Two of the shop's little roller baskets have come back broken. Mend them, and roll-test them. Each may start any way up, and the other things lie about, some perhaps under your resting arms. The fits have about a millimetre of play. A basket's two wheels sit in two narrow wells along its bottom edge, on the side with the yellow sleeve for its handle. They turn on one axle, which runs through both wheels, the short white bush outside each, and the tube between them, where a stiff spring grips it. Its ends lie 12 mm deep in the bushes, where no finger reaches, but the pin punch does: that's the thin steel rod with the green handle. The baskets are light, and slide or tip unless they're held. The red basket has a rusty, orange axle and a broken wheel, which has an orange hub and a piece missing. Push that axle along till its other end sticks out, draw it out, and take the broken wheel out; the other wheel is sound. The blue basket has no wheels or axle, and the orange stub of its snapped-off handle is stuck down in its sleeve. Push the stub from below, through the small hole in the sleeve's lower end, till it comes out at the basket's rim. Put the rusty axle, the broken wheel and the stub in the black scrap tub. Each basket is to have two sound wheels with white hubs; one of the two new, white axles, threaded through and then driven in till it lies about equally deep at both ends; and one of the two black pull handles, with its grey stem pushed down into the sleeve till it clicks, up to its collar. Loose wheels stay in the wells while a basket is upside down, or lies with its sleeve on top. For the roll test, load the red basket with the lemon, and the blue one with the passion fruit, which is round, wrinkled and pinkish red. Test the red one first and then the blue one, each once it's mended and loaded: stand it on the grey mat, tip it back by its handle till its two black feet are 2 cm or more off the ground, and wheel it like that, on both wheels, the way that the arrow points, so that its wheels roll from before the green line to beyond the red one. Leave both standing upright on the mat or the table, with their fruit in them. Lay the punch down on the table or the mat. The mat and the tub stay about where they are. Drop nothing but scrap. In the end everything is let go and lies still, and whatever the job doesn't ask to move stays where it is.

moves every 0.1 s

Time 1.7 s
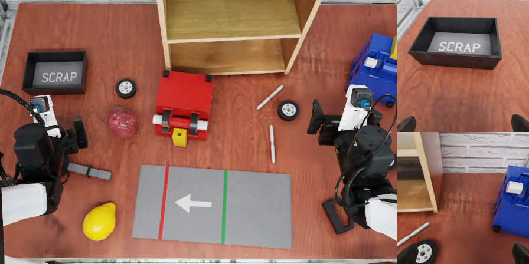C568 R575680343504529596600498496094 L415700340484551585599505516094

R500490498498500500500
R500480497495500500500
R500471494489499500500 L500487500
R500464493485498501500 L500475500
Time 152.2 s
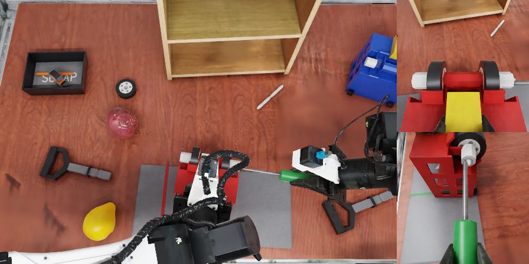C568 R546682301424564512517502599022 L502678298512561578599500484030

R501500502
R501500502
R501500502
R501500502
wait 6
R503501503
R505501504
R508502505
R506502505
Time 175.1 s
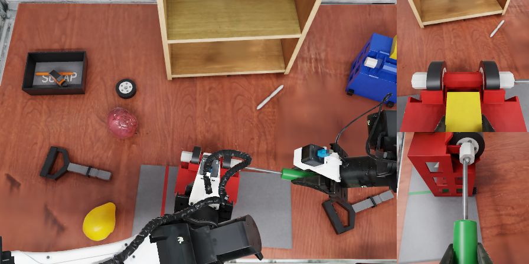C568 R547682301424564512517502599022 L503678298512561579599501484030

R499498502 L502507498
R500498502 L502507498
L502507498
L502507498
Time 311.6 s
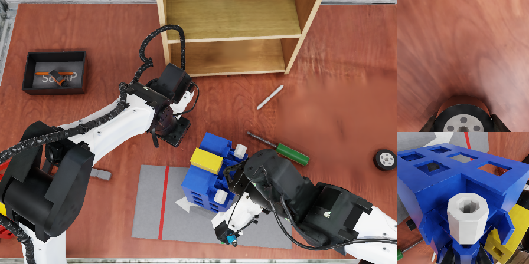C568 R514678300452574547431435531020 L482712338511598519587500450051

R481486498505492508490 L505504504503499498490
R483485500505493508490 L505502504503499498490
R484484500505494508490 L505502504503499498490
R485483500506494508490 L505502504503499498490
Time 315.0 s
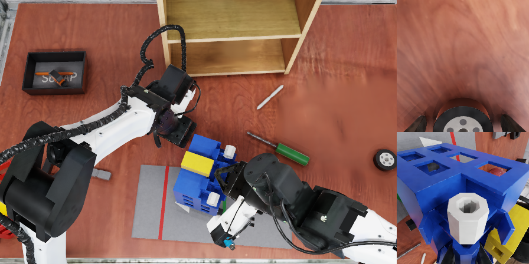C568 R510678300444568547433429523020 L483712340513596523587500451074

R500517502 L497482495
R499514502 L496478494
R500513502 L496475494
R501515501 L498472496
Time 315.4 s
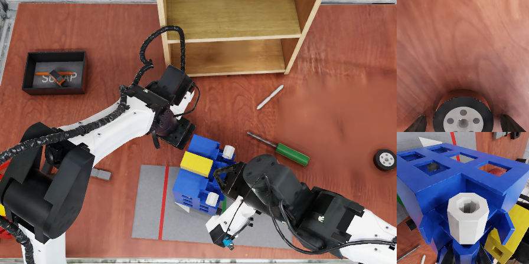C568 R509679300443568547434429523020 L482711338511597521587500451074

R501516501 L499471498
R502516501 L500471499503500498500
R502516501 L500471500503500498500
R502515501 L500473501503500498500
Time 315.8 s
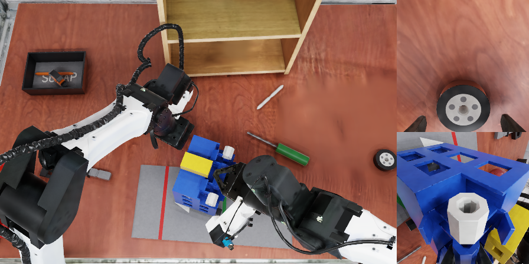C568 R509680300443568547434429523020 L481708337511597520587500451074

R502514501 L501475501503500498500
R502513501 L501477503503500498500
R502512501 L502478503503500498500
R502513501 L502478504504500498500
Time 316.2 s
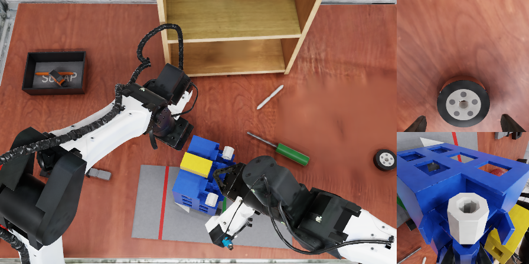C568 R509681300443568547434429523020 L481708336511598520587500451074

R502511500 L503478505504500498500
R502506501 L503480505504500498500
R501503501 L503486505503500498500
R501502500 L502494503
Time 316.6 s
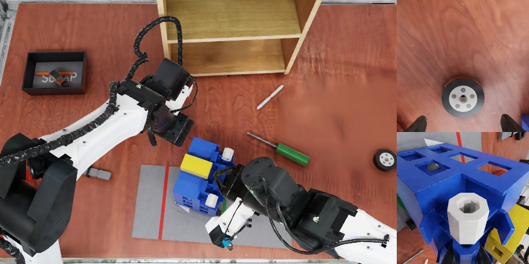C568 R509683300444568547434429523020 L482702337513596523587500451074

R501503499
R501503499
R502502500
R502502499
R501503499
R501503499
R501502499
R501502499
R500501499
R500500500500500500490
R500500500500500500519
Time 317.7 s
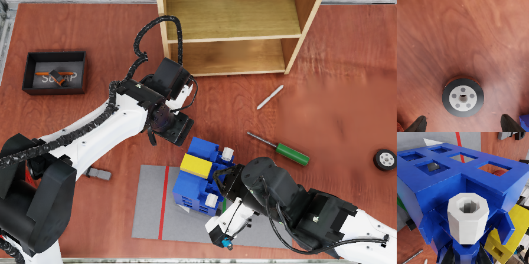C568 R509683300443568547434429523020 L482702337513596523587500451074

R500500500500500500519
R500500500500500500516
R501502499
R502502499
R501502499
R502502499
R501502498
R501502499
R501502499
R508495494 L494495497500504499500
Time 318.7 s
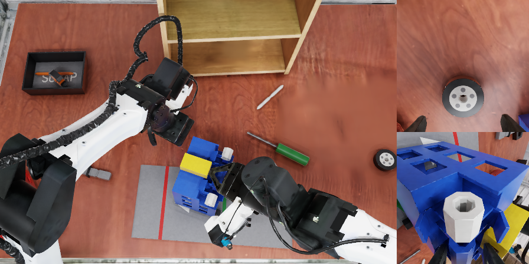C568 R509682301443567547434428522037 L482702337513596523587500451074

R513488489 L487489494501508497500
R521476488497501500500 L481482490502513495500
R526465489496501501500 L476474486503516493500
R526464491495501501500 L479470487504517492500
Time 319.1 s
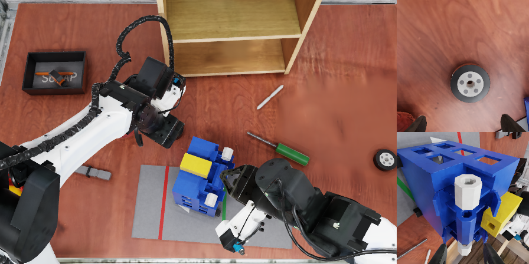C568 R515676298444568547434429524037 L476699335518596523583498444074

R524464502490502502500 L484471485504519491479
R522468510484501501500 L487476480503522491479
R518474512483501500500 L489482478501520492489
R511482512479499501536 L490480476502522492500
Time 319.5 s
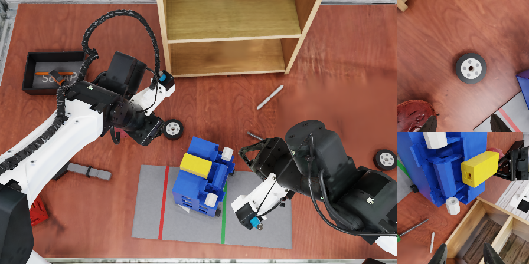C568 R522664306445571544438430536046 L472691333529593523573495431053

R507490510475499502536 L492478475502525490500
R501496513473500503519 L494476472503527489500
R497498515472502505500 L496476470503528488500
R491504513472502506500 L501478468502529488500
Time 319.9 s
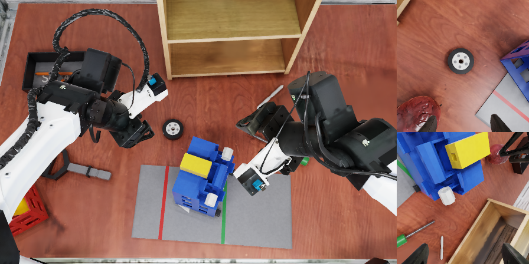C568 R523663315446579529441440554073 L469685330542589520556492417053

R488508513472504507500 L503480467502530487500
R484513513472506507500 L507481467502530487500
R481516514471507507500 L510478468503529486500
R477519515472508507500 L514476469504528486500
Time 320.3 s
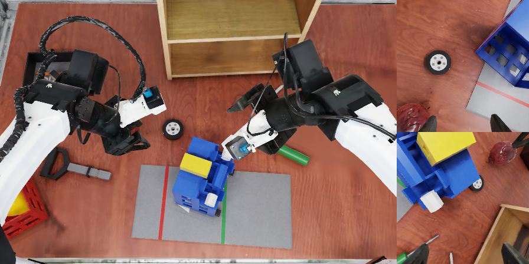C568 R518669323444582512448454571073 L470682323553585508532489406053

R475522514473509507500 L515474472504527485500
R480516507478507507500 L513477477504521487500
R480516506480507507500 L514480478503519487500
R477516508481507507500 L515483477502519488500
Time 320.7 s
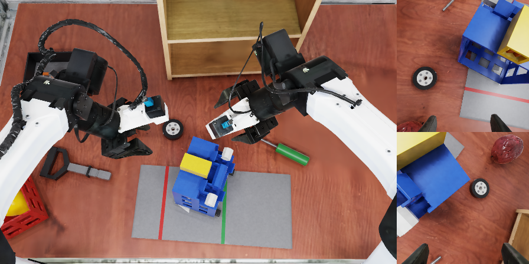C568 R512678329442581501455467583073 L473678319561580500512491401053

R475518511481508507500 L516483478502519488500
R472524511481507506500 L518484479501518488500
R472525510482507506500 L521487477500518488500
R469524510482507507500 L523490476499519488500
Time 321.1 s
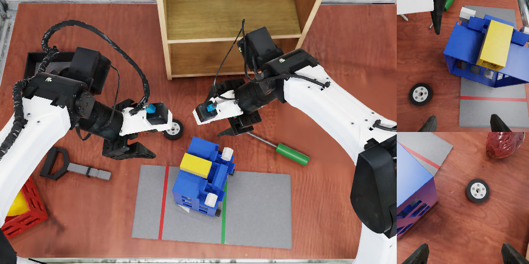C568 R506688335439579493463479591073 L477675316566575494496495400053

R474515504486505506500 L518492480498515490500
R472515502487504506500 L519492481498514490500
R472514501488503506500 L521493481498514490500
R472516503488503506500 L523493480498514490500
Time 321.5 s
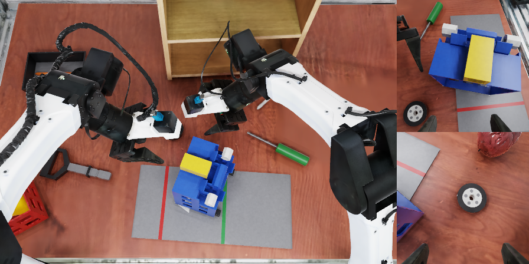C568 R499695339437577490469487594073 L483674313568572486483497402053

R475517501488503505500 L521494482497512490500
R480512498489502505500 L515493484497510491500
R482507497491502505500 L513493486497508492500
R483503496492501505500 L512493487497507492500
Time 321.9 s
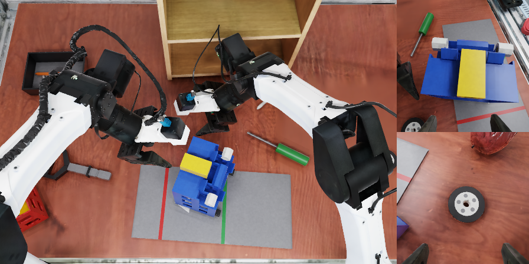C568 R495702341435575487472493596073 L487674311569570481475499403053

R484503496493500504500 L512493487496507493500
R485503495493500504500 L511494488496506493500
R486504494493500503500 L511494488496506493500
R487504494493500503500 L510494487496505493500
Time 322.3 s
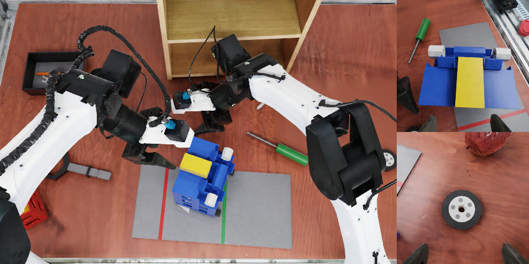C568 R493704342434574487474494596073 L489674310570569479471500404053

R487504494493500503500 L510494487496505493500
R488502494493499503500 L509494489496505494500
R490500493494499503500 L507494490496504494500
R491498492494499503500 L505494491496503494500
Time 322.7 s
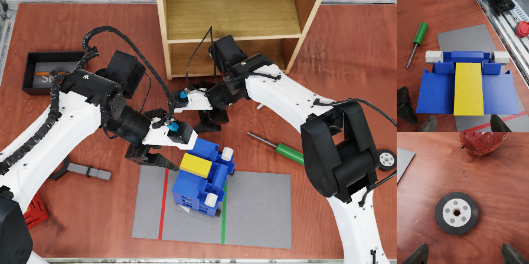C568 R491705343433573486475495597073 L490674309570568477468500405053

R493497490494499503500 L504494490496502495500
R493497490495498503500 L504494490496502495500
R493498490495498503500 L504494491496502495500
R494498492495498502500 L503495491496502496500
